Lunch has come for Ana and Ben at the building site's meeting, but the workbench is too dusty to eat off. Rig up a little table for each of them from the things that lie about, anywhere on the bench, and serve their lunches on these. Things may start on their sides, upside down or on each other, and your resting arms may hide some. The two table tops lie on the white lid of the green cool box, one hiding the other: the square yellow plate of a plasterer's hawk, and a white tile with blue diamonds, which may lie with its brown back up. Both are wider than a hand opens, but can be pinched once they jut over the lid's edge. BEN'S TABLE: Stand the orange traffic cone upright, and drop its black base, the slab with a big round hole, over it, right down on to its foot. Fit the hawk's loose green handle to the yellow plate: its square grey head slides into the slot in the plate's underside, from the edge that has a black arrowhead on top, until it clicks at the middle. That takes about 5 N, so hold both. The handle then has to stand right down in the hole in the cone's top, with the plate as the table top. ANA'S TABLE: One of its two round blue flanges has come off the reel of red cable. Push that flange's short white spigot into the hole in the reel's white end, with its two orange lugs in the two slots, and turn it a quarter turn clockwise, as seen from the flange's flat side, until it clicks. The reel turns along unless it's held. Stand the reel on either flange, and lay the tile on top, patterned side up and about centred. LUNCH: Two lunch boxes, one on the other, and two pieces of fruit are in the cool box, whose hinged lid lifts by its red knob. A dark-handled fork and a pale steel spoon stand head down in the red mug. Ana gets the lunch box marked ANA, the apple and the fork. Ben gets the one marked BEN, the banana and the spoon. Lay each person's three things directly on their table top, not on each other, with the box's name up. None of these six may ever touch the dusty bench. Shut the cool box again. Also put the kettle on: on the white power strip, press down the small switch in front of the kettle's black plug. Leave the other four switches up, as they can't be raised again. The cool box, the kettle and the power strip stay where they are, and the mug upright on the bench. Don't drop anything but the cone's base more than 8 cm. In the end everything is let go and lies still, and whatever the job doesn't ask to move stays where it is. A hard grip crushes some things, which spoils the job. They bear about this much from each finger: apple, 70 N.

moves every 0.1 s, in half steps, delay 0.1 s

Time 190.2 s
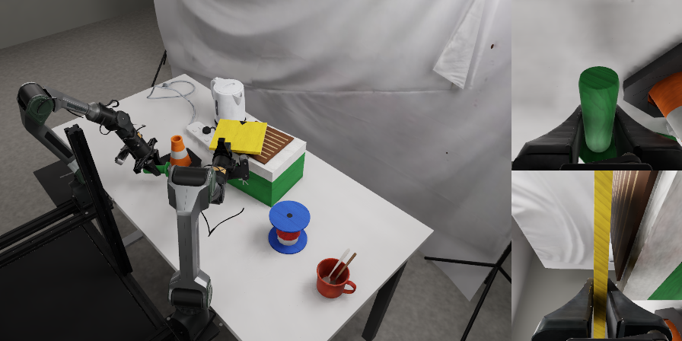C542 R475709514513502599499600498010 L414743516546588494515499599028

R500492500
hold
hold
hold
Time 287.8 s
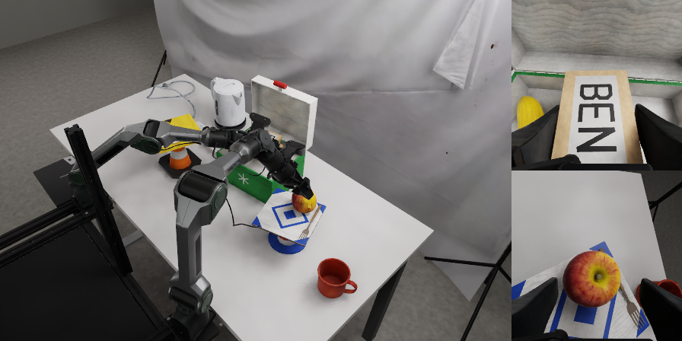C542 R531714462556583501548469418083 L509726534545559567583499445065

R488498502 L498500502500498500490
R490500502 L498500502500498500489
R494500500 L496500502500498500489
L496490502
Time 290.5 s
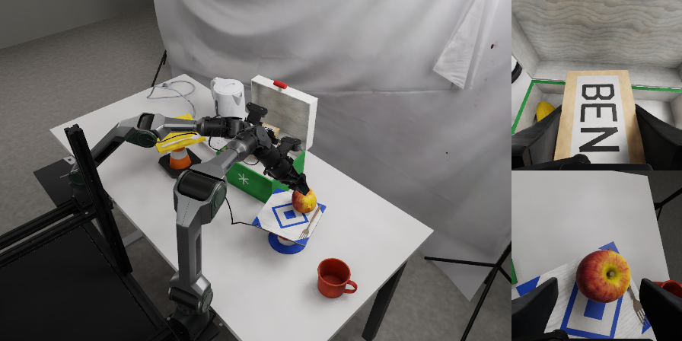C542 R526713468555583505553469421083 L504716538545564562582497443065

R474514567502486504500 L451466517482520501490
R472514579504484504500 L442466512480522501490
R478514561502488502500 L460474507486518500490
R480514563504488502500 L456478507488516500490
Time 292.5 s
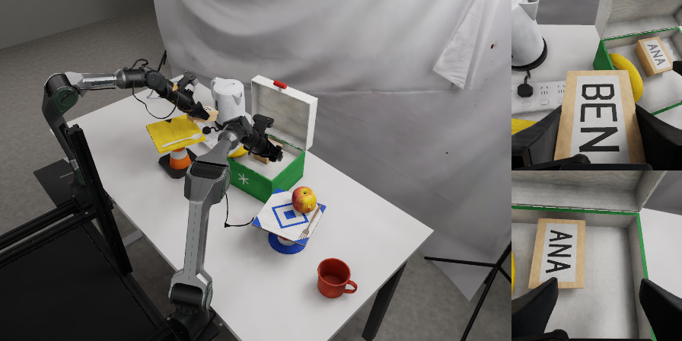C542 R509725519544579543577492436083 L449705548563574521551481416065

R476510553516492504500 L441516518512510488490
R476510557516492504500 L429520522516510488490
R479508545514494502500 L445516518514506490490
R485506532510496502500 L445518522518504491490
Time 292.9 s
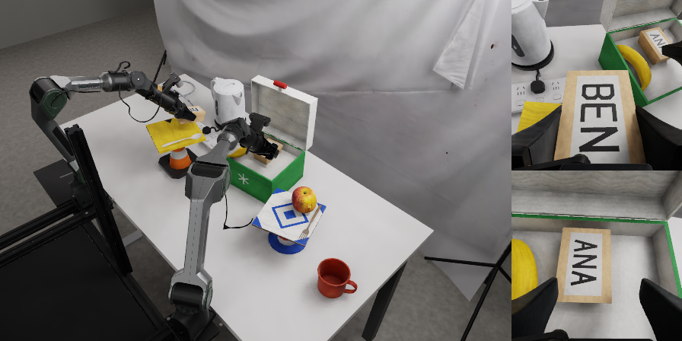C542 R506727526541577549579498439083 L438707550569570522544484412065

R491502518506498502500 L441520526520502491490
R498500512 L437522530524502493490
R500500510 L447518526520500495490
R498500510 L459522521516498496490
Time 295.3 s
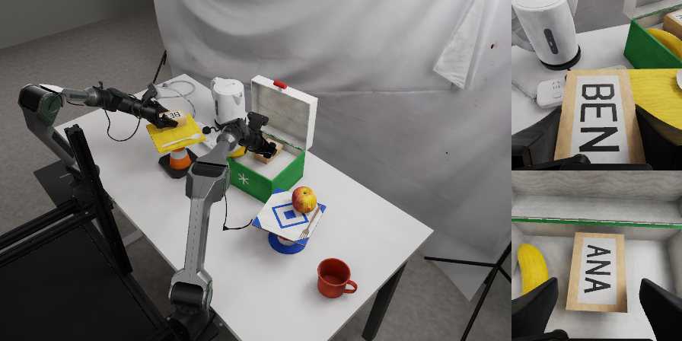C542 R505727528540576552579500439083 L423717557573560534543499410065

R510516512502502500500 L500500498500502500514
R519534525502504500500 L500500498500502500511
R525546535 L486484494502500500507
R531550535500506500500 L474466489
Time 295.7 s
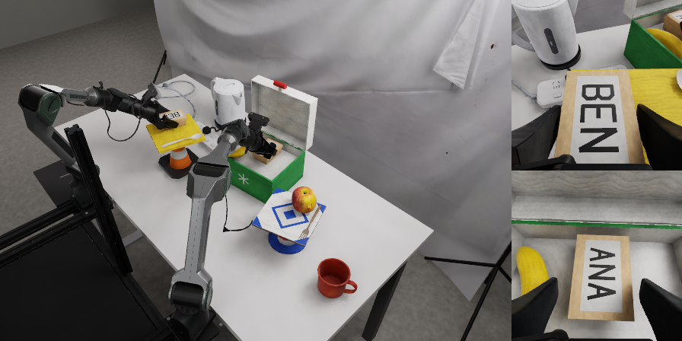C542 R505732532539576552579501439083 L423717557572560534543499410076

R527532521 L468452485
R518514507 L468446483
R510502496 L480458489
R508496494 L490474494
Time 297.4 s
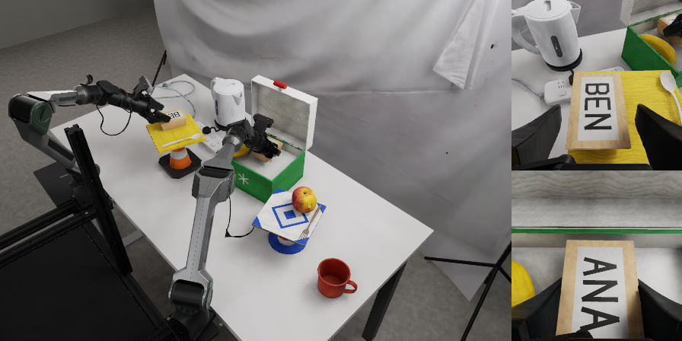C542 R509733535541577550577501436065 L418708554573560534543500410076

R498458500
R498462500
R498466498
R498468498
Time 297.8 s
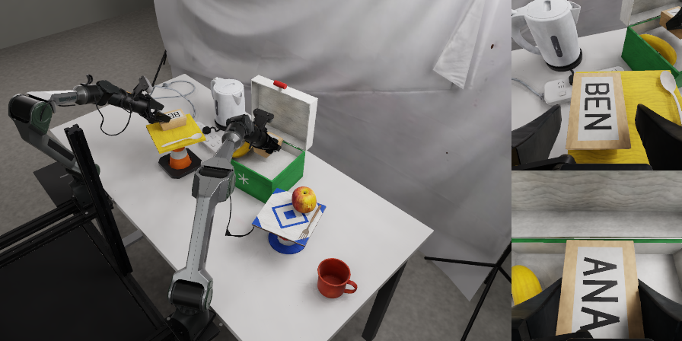C542 R509728535541577550577501436065 L418708554573560534543500410076

R498468498
R500468500
R500474500
R498480500
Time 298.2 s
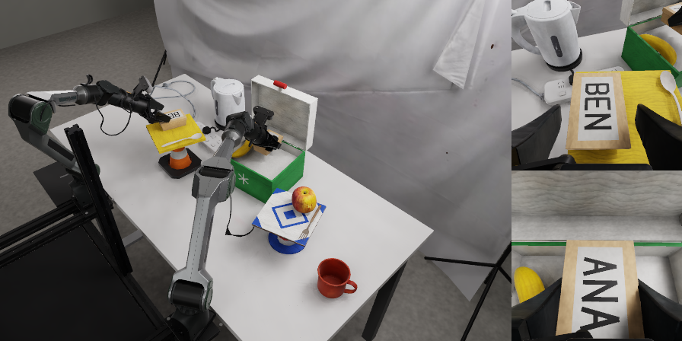C542 R509726535541576550577501436065 L418708554573560534543500410076

R500486500
R500486500
R500486500
R500488500
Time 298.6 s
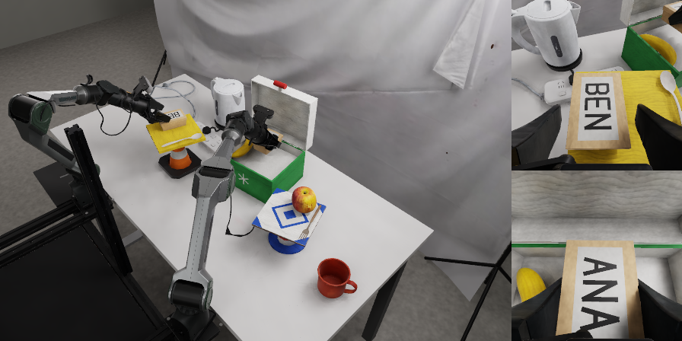C542 R509725535541576550577501437065 L418708554573560534543500410076

R500490500
R500494500
hold
hold
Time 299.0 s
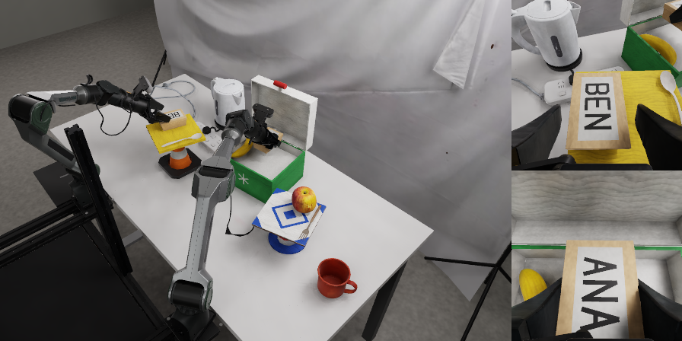C542 R509724535541576551577501437065 L418708554573560534543500410076

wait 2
R503482474496496500490 L524482491488502500500
R508464446494492500490 L551464480476504499500
R508456428494490500490 L565462474468504503500
R508456422496490500490 L567474470466502507500
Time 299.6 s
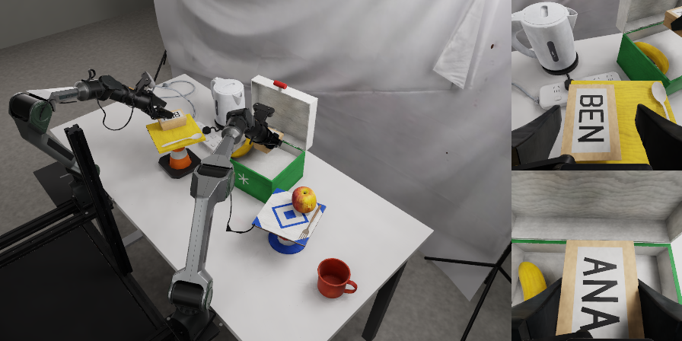C542 R510718528539578550579499439065 L424702553574561528541492409076

R504462424496490500490 L563484470466498511500
R500482450496492500490 L541494479476498509500
R496490448496492502490 L536502485480494511500
R494492438496490502490 L540508487480490515500
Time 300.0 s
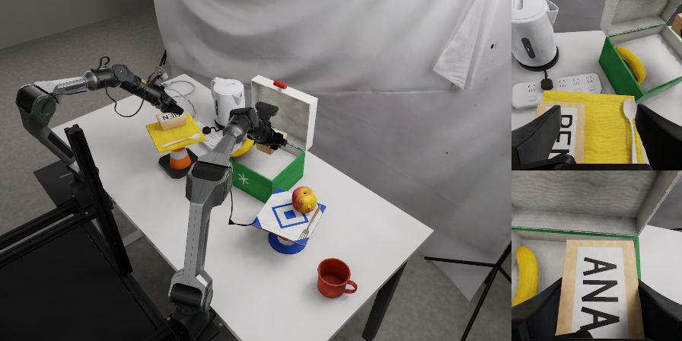C542 R510712517537578550582499442065 L432699549571568519543480412076

R494492424496490502490 L550508486477488519500
R498492448498492502490 L536508491484490516500
R496496446500494502490 L536516493488488516472
R490502436498492502490 L540520495489484518472
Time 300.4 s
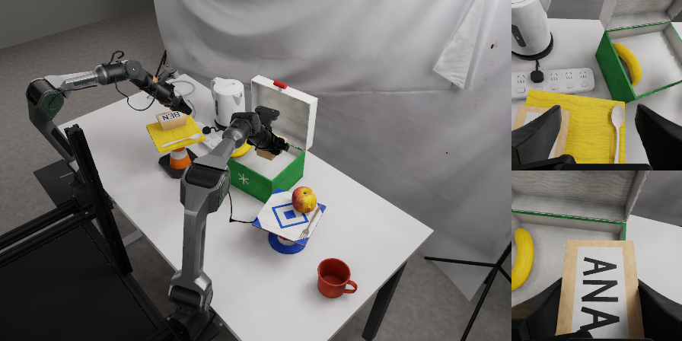C542 R510708506534579551584499446065 L439699547563576516551476417063

R488506420498492502490 L550524496487480520485
R492506444498494500490 L536520497492486514500
R492510446500494500490 L540524497496484514500
R490514438500492502490 L548530497500482516500
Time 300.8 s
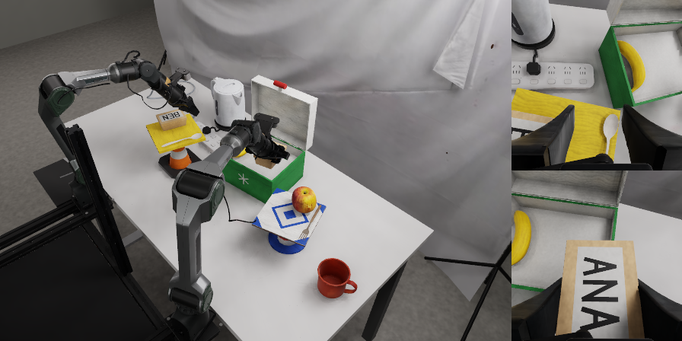C542 R509708494532580551586498449065 L445702547555582518560476424048

R486520422500492502490 L558534498499476518500
R490516446500494502490 L542528499502482514500
R490518446 L546532495504482512500
R490524438502496500490 L556536494508480510500
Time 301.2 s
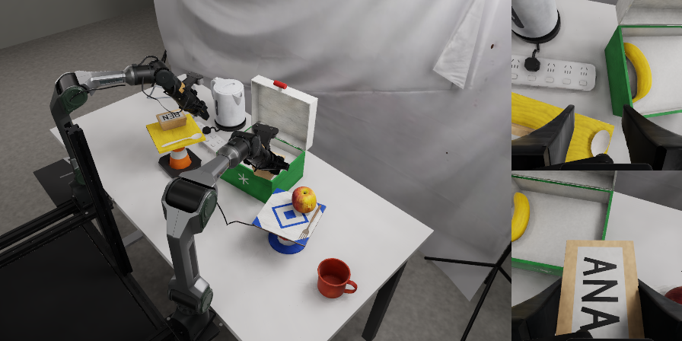C542 R507709483530580552588499452065 L453706546545586524571482432048

R486530424504494502490 L568544490512476512500
R490526446 L550534494510482508500
R492528448504498500490 L550536490512484506500
R492534442 L557538484514484504500
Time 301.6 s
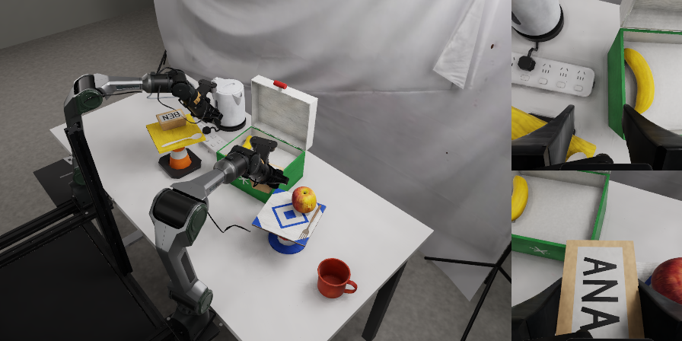C542 R505711472528579554589501454065 L462712545537587533579489439048

R492540428504500498490 L571546478518482503500
R494534448 L553538482514488502500
R497532458504502498490 L551538480516490500500
R503534460504504496490 L555538476518490499500
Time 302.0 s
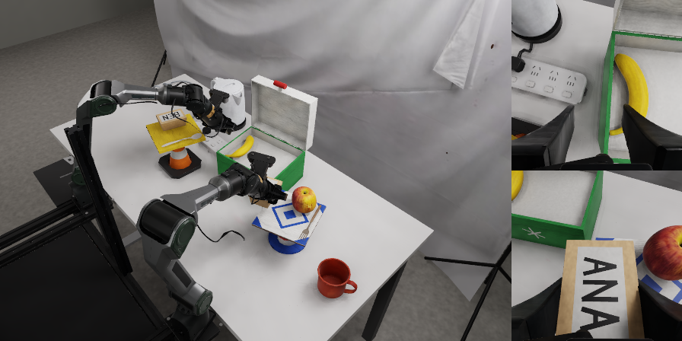C542 R504716462529578556589500454065 L471719542533584543584495446048

R505538456504504496490 L561540472520490497500
R505534464 L551536472516492498500
R509532480 L541528475514494496500
R514532492 L533522479512496496500
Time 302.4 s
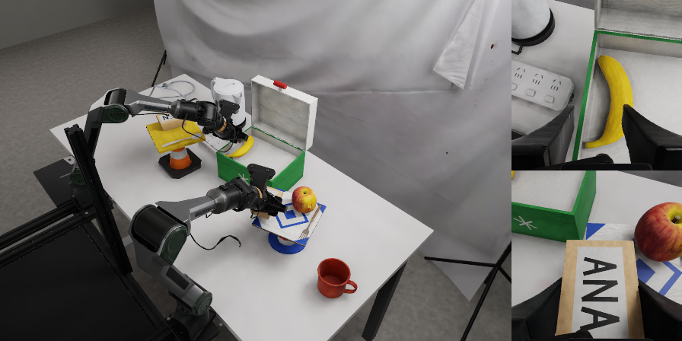C542 R505720456531576557588500453065 L480725537532579552587497450048

R516532496 L529520479510498496500
R514534498 L525518481510500496500
R512536498 L521516483508500498500
R508532498 L518512487508500498500
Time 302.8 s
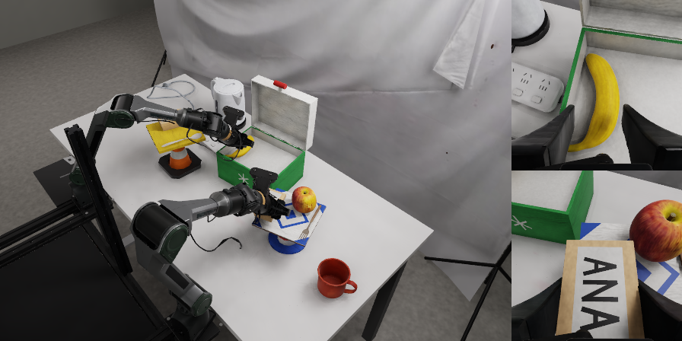C542 R507722456531575558588500453065 L484727535533576556587497452048

R506534496 L512508490
R506536496 L506506494
R506538496496502504490 L502504496
R506538496496504504490 L502504496
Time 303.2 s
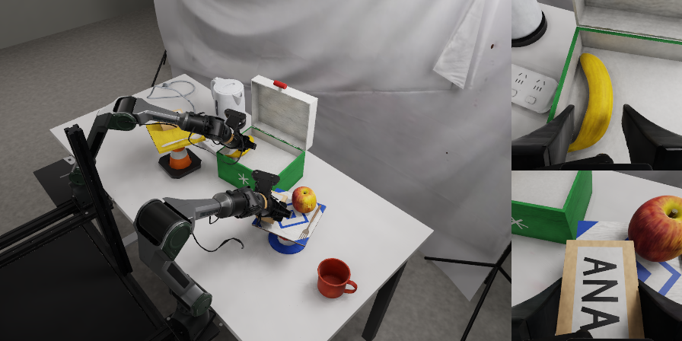C542 R509724456531575559588500453065 L485728534534574557588497452048

R504530496496504504490 L502504496
R502526496 L502504496
R500522496
R498522496
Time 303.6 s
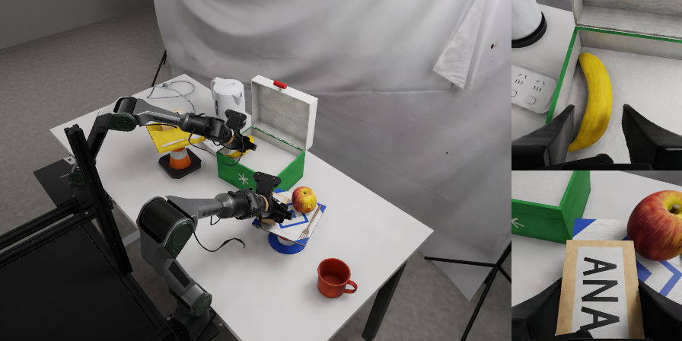C542 R509725456532575558588499453065 L485728534534574558587498451048

R498522496
R498522496
R498518498
R498510498
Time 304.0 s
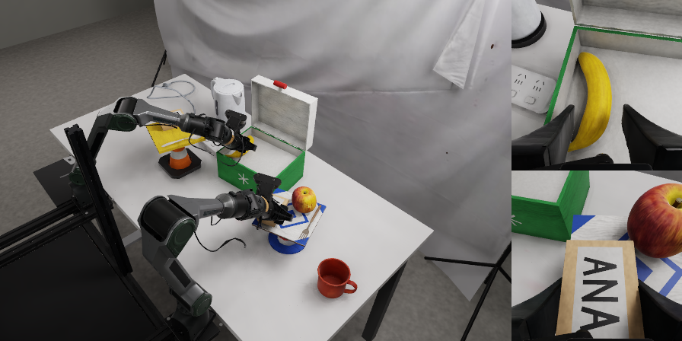C542 R509728456531576557588500452065 L485728534534574558587498451048

R498504500
hold
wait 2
L510516514500502500500
L519532527500504500500
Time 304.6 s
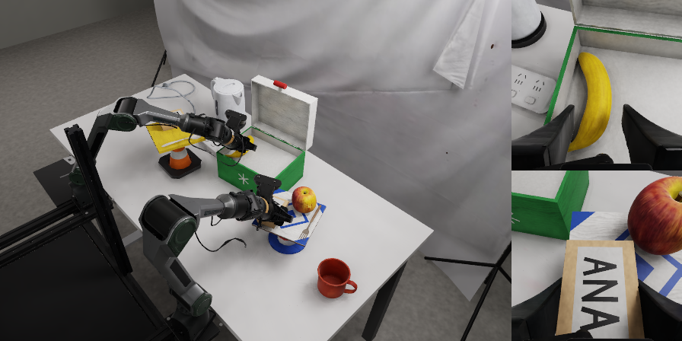C542 R509728455531576557588500452065 L486729534534574558587499451048

R500502500500498500514 L525544535
R500502500500498500511 L529548543500508500500
R492482490500498500507 L523530531500506498500
R487462478 L515512518500506498500
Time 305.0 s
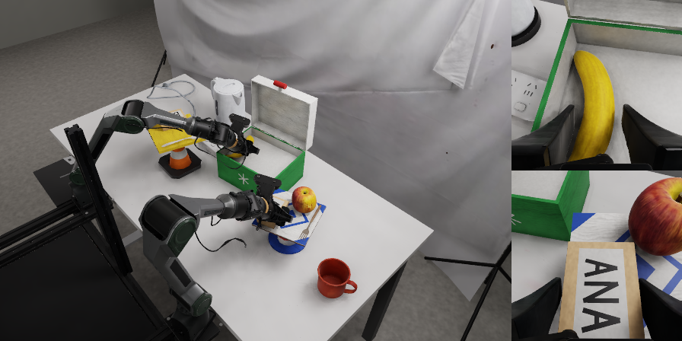C542 R509728456531576557588501452075 L488737539533575557587500450048

R483448471 L510500508
R485440472 L508494504
R492454484 L506496502
R498472492 L506498502
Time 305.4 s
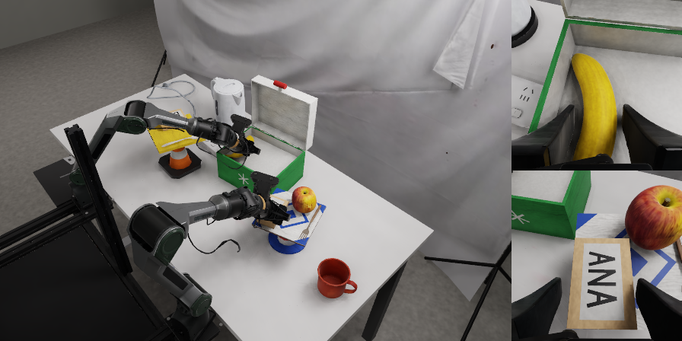C542 R506721452530576557588501452075 L489737539534575557586500449048

R500486496 L504498502500502498468
R502488498 L502498502500502498468
R502488498 L500498502500500500483
R502488498 L498500502500500500492
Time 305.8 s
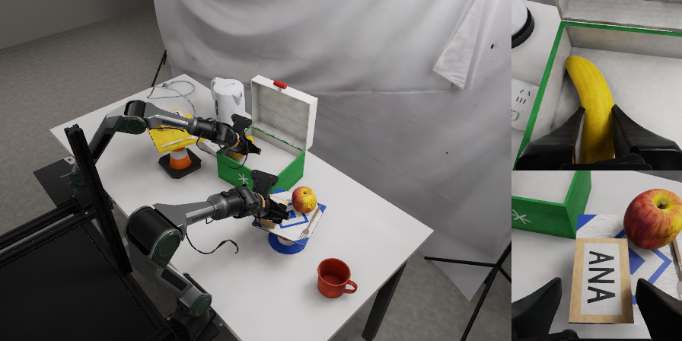C542 R506720451530577557588501452075 L490737539536574557586498448025

R502488500 L498500502500500500492
R502492500 L498500502500500500492
L498480500
L498464500
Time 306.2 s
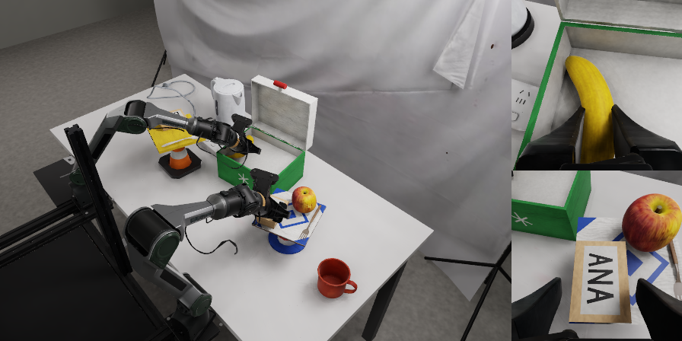C542 R507719451531576557588501452075 L490737540536574557585499448025

L496454500
L498448500
L498452500
L496460502
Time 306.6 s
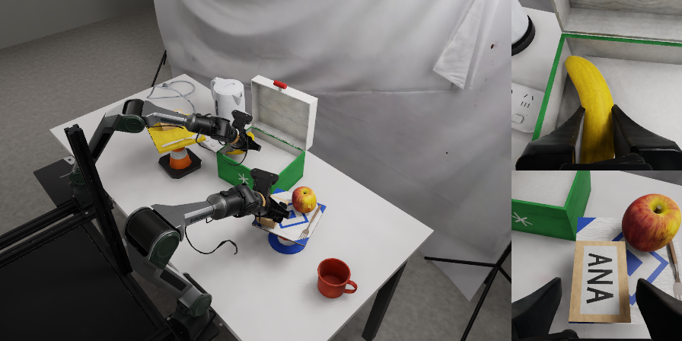C542 R507719451531576557588501452075 L490731540536574556585499447025

L496466500
L496468500
L498468500
L498468500
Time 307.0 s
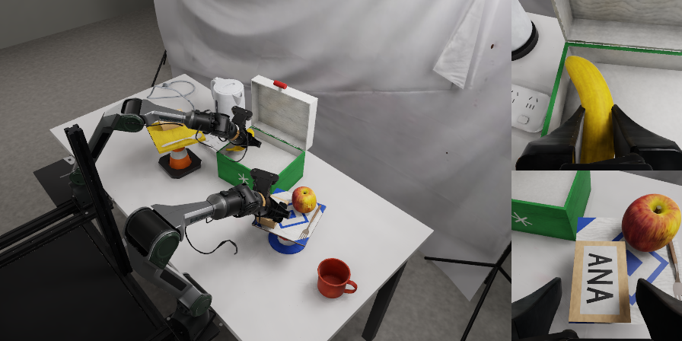C542 R507719451531576557588501452075 L490728540536574556585499447025

L498472500
L496478500
L496482500
L498484500
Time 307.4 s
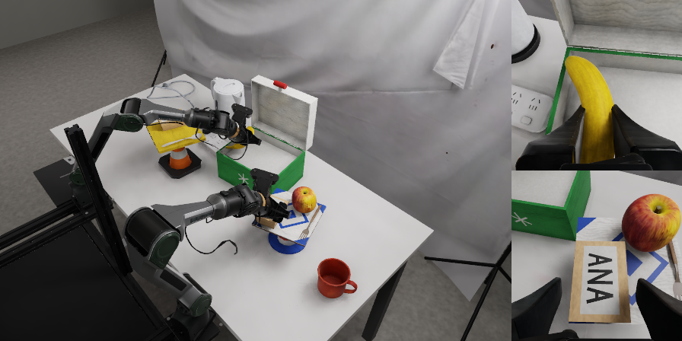C542 R507719451531576557588501452075 L490726540536574557585500447025

L498486500
L498486500
L498488500
L498488500
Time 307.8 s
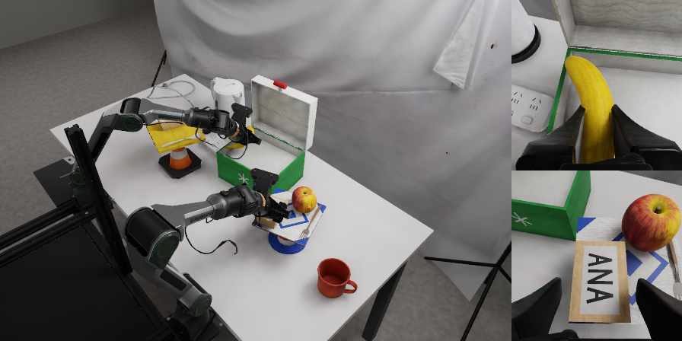C542 R507719451531576557588501452075 L490726540536574556585499447025

L498492500
L500496500
hold
hold
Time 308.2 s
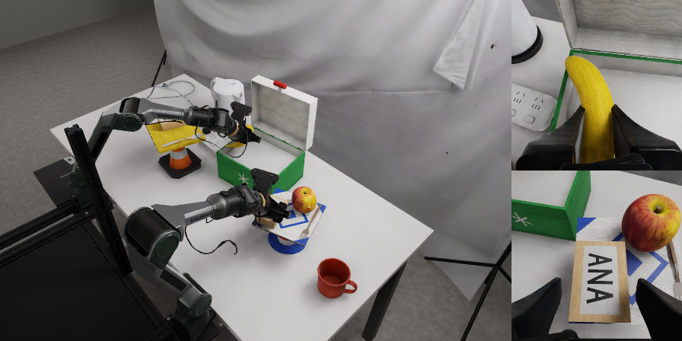C542 R507719451531576557588501452075 L490724540535574557585499448025

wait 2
R513486522504500494500 L480484501494506500490
R529472547510500488500 L462468505490512500490
R531472549510500488500 L462466505490514498490
R532472557512502486500 L458464503490516496490
